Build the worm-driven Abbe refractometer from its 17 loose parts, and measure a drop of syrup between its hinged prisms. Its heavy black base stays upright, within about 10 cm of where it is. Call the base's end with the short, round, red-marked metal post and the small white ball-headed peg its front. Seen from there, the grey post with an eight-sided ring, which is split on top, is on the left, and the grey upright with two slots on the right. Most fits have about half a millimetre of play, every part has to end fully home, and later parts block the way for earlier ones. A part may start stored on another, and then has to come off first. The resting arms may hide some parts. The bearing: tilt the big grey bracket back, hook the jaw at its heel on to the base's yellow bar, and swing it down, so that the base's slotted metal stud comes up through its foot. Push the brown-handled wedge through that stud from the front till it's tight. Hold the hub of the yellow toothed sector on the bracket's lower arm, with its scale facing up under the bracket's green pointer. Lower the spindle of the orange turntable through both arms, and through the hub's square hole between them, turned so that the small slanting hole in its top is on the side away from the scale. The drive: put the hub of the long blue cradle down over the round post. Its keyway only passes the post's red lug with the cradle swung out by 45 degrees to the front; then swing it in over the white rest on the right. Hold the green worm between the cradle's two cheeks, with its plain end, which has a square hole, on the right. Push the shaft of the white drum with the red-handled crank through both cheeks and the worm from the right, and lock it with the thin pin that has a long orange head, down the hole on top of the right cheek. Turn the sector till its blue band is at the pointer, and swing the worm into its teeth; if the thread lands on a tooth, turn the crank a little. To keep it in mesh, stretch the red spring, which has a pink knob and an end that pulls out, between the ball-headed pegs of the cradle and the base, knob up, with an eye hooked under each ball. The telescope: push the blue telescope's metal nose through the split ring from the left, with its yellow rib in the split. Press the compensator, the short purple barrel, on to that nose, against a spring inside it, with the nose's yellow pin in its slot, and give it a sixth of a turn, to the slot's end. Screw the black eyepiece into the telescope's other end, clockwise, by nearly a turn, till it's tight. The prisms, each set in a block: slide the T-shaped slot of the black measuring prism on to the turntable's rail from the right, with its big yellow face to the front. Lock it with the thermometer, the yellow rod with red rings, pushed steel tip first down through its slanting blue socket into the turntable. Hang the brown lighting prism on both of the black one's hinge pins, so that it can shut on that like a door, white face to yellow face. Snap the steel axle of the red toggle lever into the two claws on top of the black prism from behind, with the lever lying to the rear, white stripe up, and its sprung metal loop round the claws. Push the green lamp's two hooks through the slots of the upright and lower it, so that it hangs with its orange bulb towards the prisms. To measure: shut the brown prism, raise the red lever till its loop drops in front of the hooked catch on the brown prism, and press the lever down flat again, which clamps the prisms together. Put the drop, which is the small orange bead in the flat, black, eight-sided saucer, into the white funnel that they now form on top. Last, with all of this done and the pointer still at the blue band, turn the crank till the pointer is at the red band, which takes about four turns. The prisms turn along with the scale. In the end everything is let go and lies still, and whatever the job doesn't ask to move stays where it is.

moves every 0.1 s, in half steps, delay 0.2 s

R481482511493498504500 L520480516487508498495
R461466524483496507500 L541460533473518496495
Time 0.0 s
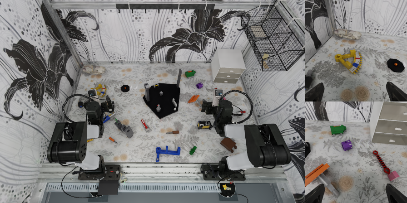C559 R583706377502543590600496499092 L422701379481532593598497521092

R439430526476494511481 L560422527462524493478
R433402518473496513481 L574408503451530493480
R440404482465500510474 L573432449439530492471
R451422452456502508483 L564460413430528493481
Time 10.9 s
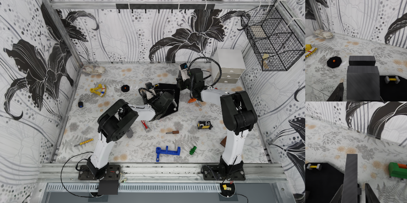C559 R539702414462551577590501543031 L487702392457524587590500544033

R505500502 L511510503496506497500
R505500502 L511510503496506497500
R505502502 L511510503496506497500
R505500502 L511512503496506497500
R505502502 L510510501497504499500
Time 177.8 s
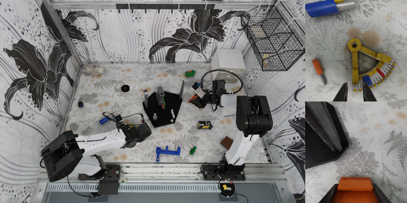C559 R560720388444570545563501578052 L461716329473584546588501548021

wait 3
R504470500
R509444500
R512402498503500501490
R515364506510498501490
R501342506519496506490 L513476491496502497500
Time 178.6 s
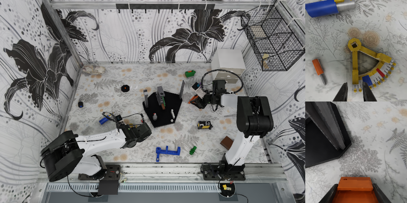C559 R560718385445572541563504577052 L461716329473584546588501548021

R485342497522492506490 L528452480494504494500
R462354480524486510490 L558426489482512483500
R446362472523484513490 L575416496467520473500
R430362468527480517490 L581418511459532466500
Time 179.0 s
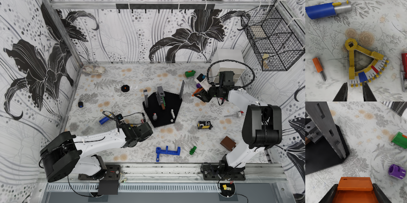C559 R562696386445568548564498577052 L466709329478585547589497546021

R423358467530480518490 L580422518458544464500
R419360464534480520490 L577426524466554462500
R417360461534480520490 L582424528474562460500
R414368456535480522490 L578418535486566458506
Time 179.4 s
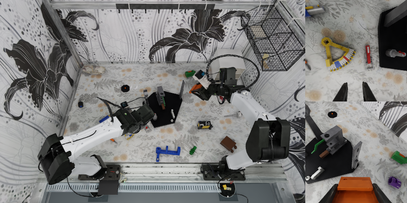C559 R552679379437560550557492581052 L479693336503593537592483536021

R411374453535480522490 L574408540496568455506
R405388456535480522490 L567400543509570454505
R404402457530482522490 L563392548518570454500
R407428471526488518490 L556388549527568458500
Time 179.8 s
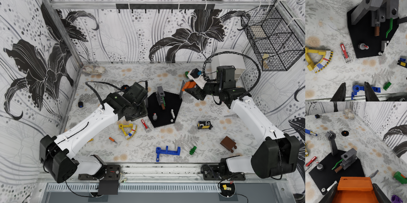C559 R538663370428548550549486586052 L486677344530590531592464513027

R410442485522494515490 L553384551534566459500
R420456500521500514490 L546390548539560463500
R426464511518504513490 L543396545543556465500
R435476519516506512490 L542410543543552470500
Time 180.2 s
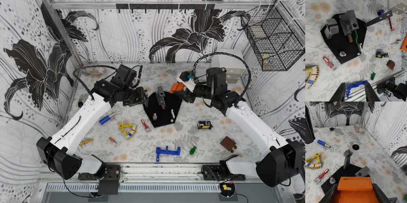C559 R522657363421541545542483589052 L490661353553578532585449485028

R440484524514508508490 L544418542544546472500
R452482524514508508490 L551446536536538478500
R458476523515506510490 L559468529529530482500
R467470523515506510490 L556484524522524486500
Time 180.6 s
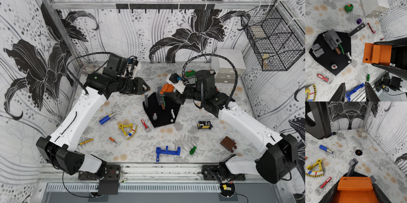C559 R512659363421540546543483589052 L493651359566567534575445463028

R468468520515504510490 L551490522517518486500
R476466518515504510490 L540490515514514488500
R483462518515504510490 L532492512510512490500
R487458518517502511490 L525496509507510492500
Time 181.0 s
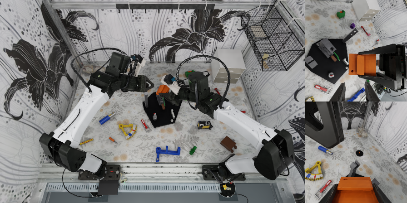C559 R509661363421541547544484588052 L497650362570563534571445456028

R489460517516502509490 L523498508505510493500
R488460516515502510490 L522498506505510493500
R488462516515502510490 L522498506505510493500
R488462516515500510490 L522496506505510493500
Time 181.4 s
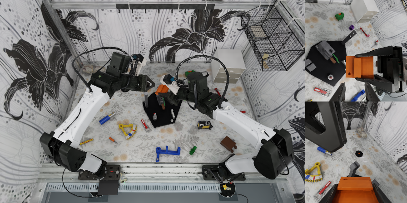C559 R509661364422540548545483588052 L498649362570562535571446455028

R487462514515500510490 L522498506505510493500
R489464513514500508490 L522496506505510493500
R489464513514500508490 L522496506505510493500
R489464513514500508490 L522496506505510493500
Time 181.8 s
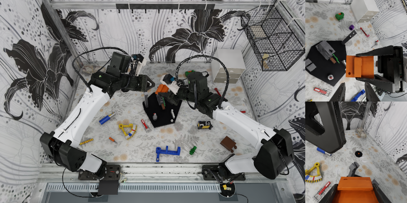C559 R509660364422540548545483588052 L498650362570563535571446455028

R489464513514500508490 L522496506505510493500
R489464513514500508490 L522496506505510493500
R489466513514500508490 L518496504505510493500
R490470510511500508490 L514496501506508494500
R492474507510500506490 L509496500504504495500
R496478505506500503490 L504500498
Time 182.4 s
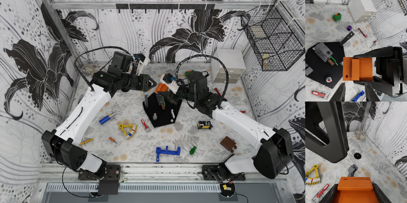C559 R508659365421536549546481587052 L500649363573560533568444452028

R497482504506500503490
R497484504
R497486504
R497486504
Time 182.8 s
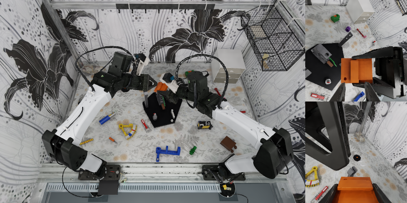C559 R507658365421535549545481587052 L500649363573559533567444451028

R499488503
R499488503 L499496498
R499488503 L499494498
R499488503 L499494498
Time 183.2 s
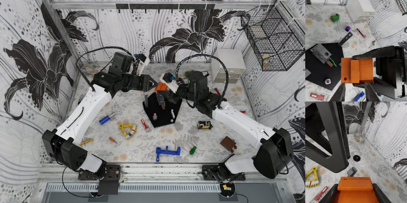C559 R507658365420535550546480587052 L501650363574559533567444451028

R499488503 L499494498
R499488503 L499496498
R499490503 L499496498
R499490503 L499496498
R499494503 L499496498
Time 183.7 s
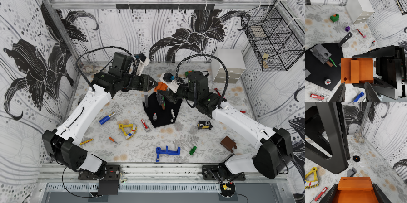C559 R507657365420534550546480587052 L501650363574559533567444451028

L498494496
L498494496
L499496498
L499496498
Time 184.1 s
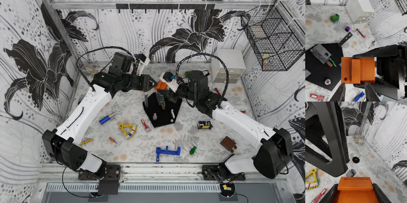C559 R507656366420533550546479586052 L501650363574559533567444451028

L504500500
L511504503
L515508506
L510506506
L507510510499498503500
L509516513
L512520514497496504500
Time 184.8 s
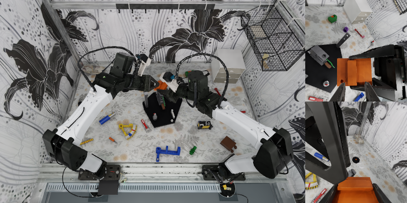C559 R507656366420533550546479587052 L503650363575558533565444449028

L513520516497494504500
L507520517497494504500
L502518517497494504500
L500518516496494505500
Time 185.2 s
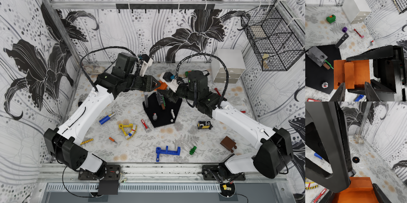C559 R507656366420533550546479587052 L505650363575558532565445448028

L499518514496494505500
L499516514496494505500
L498514513497494504500
L498514513497494504500
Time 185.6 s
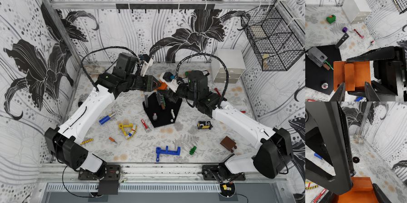C559 R507656366420533550546479587052 L505650363575558532565445448028

L498514513497494504500
L500514512496494505500
L498514513496494505500
L499514510497494504500
L499510507496496502500
L499508507
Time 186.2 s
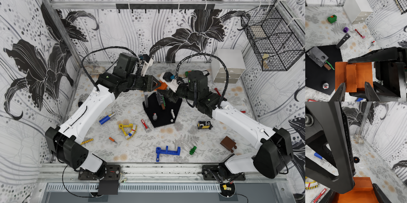C559 R507656366420533550546479587052 L505651364574559533566445449028

L498508505
L498508505
L498508505
L498508505
L498506505
L498506505
L500506504
L500506504
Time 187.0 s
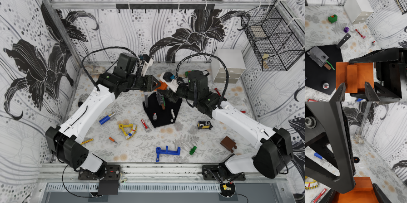C559 R507656366420533550546479587052 L505652364574559533566445449028

L498504505
L500504504
L500504504
L500504504
L499502503
L499502503
L499502503
L499504503
L499504503
L499504503
L499502503
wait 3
L505506504
L508508507
L510508506
L512506505
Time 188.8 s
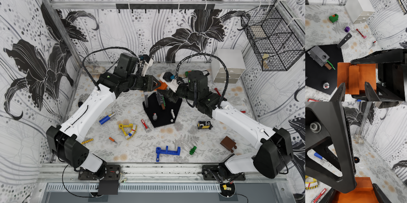C559 R507656366420533550546479587052 L505653365573560533567445451028

L513506507
L510504506
L506504503
L504502503
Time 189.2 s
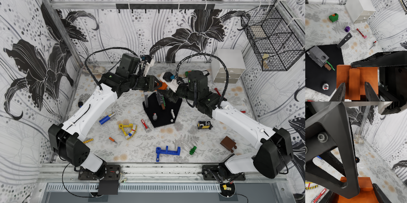C559 R507656366420533550546479587052 L506654365573560533567445451028

hold
hold
hold
hold
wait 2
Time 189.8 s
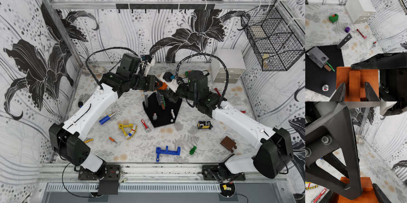C559 R507656366420533550546479587052 L507654366573559533567445451028

hold
hold
L500502500500500500472
L501500497500500500472
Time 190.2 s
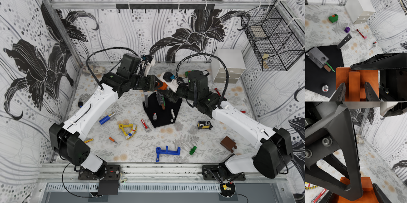C559 R507656366420533550546479587052 L507654366573559533567445450028

L501500497502500499485
L501500497500500500485
L501500497500500500485
L498498496
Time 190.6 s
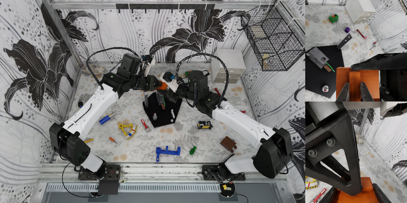C559 R507656366420533550546479586052 L507655366573559533567445450015

L498498496
L498498496
L498498496
hold
L498498496
L498498496
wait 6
R499498498498500501514
R499498498498500501512
R499498498500500500511
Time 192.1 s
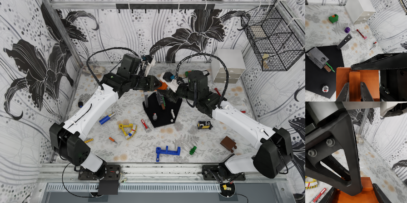C559 R507656366420533550546479586052 L507655366573559533567445450015

L502492499
L504488503
L504488503
L504488503
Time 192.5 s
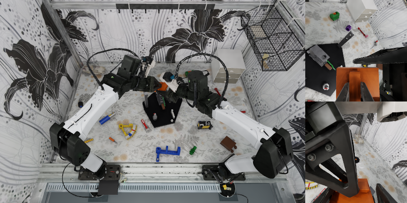C559 R507656366420533550546479587063 L506656365572561533568445451015

L502488504
R516494491 L502488504
R526492486 L502488504
R533488482 L502488504
R534494479 L502486504
R531508478495498496500 L502488504
R529520482493498495500 L501488502
R527526483492498493500 L501490502
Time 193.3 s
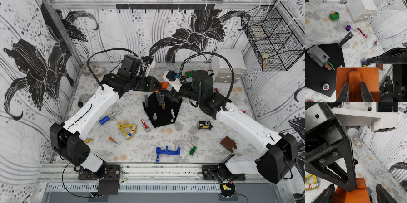C559 R510650364419529551547478586063 L507656365572561533568445451015

R527526483492498493500 L501490502
R527524483493498495500 L501490502
R523524483493498495500 L501490502
R517526486493498495500 L501490502
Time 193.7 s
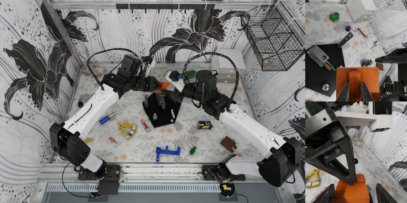C559 R512649362419530551546478586063 L507656366572561533568445451015

R512528489494498494500 L503490501
R510530490492498493500 L503490501
R510532490492498493500 L503490501
R510530490493498495500 L503490501
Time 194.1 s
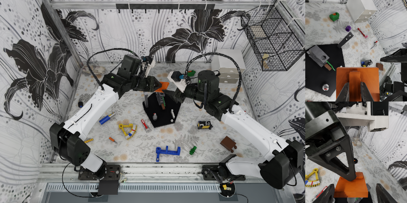C559 R513649362420530551547478586063 L507656366572561533568445451015

R510526493494498494500 L503490501
R510526493494498494500 L503490501
R510526493494498494500 L501490502
R510526493495498496500 L501490502
R510526493494498497500 L503492501
R507522492494498497500 L502492499
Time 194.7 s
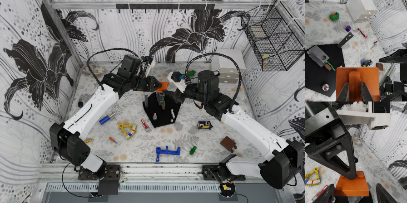C559 R514650362420531551546478586063 L507656366572560533568445451015

R505516493 L502492499
R505516493 L502492499
R505516493 L503492501
R505514493 L503494501
R505514493 L503494501
R505514493 L503494501
R505514493 L503494501
R505514493 L503494501
R505514493 L503494501
R503512494 L501494502
